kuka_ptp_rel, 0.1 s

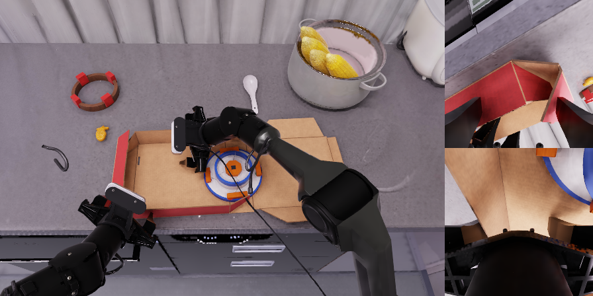R joints 34 127 -101 35 41 -85, 416 82 33, 24 59 -77, -95 -3 -32, 84. L joints -46 63 -25 53 34 -54, 237 192 59, 70 -7 -71, 40 86 31, 83. Camera -8 -2 711, 52 -2 -85, -3 -100 0

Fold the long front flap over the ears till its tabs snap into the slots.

R: GRIP(84.2)
L: PTP_REL {A1 1.85, A2 -0.76, A3 1.57, A4 0.57, A5 -2.08, A6 -1.96}
L: GRIP(82.8)
